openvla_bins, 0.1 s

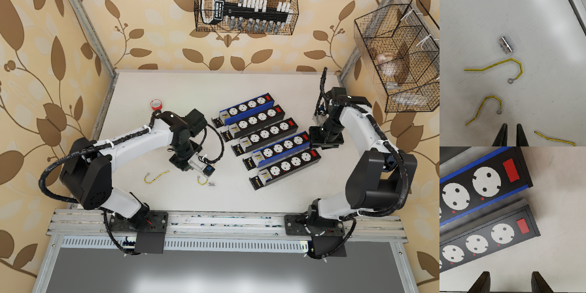R 352 1 868, 0 45 89, 100 0 0, 40. L -99 71 859, 14 54 83, -60 71 -36, 10. Camera 884, 0 -50 -87

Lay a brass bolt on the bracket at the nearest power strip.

128 128 128 128 127 128 107 125 128 128 128 127 128 26
